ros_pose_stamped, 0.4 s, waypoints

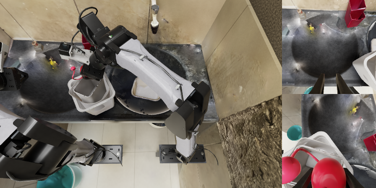R 290 208 239, 8 63 -78, 99 -11 2, 50. L 253 426 265, 63 0 -77, 0 -100 1, 21. Camera -5 14 701, 40 -2 -92, -1 -100 2
right_pose: {position: {x: 0.2897, y: 0.2079, z: 0.2392}, orientation: {x: -0.699, y: -0.632, z: -0.256, w: 0.217}}
right_gripper: {position: 0.0495}
left_pose: {position: {x: 0.2534, y: 0.4260, z: 0.2653}, orientation: {x: 0.942, y: 0.003, z: 0.337, w: 0.002}}
left_gripper: {position: 0.0211}

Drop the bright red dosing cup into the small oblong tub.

right_pose: {position: {x: 0.2769, y: 0.2145, z: 0.2457}, orientation: {x: -0.685, y: -0.647, z: -0.242, w: 0.232}}
right_gripper: {position: 0.0450}
left_pose: {position: {x: 0.2533, y: 0.4261, z: 0.2655}, orientation: {x: 0.942, y: 0.003, z: 0.337, w: 0.002}}
left_gripper: {position: 0.0220}
